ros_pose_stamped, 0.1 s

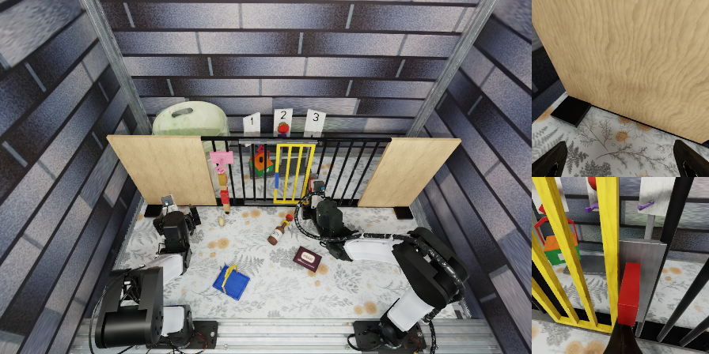R 409 -95 150, 96 16 -23, 17 -99 1, 0. L 359 376 108, 88 33 -35, 37 -93 3, 95. Camera -128 70 886, 64 -1 -77, 0 -100 1
right_pose: {position: {x: 0.4086, y: -0.0949, z: 0.1503}, orientation: {x: -0.781, y: -0.068, z: -0.619, w: 0.050}}
right_gripper: {position: 0.0000}
left_pose: {position: {x: 0.3592, y: 0.3756, z: 0.1083}, orientation: {x: -0.806, y: -0.161, z: -0.562, w: 0.095}}
left_gripper: {position: 0.0948}

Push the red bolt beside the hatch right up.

right_pose: {position: {x: 0.4116, y: -0.0970, z: 0.1834}, orientation: {x: -0.773, y: -0.071, z: -0.628, w: 0.053}}
left_pose: {position: {x: 0.3593, y: 0.3756, z: 0.1084}, orientation: {x: -0.806, y: -0.161, z: -0.562, w: 0.095}}
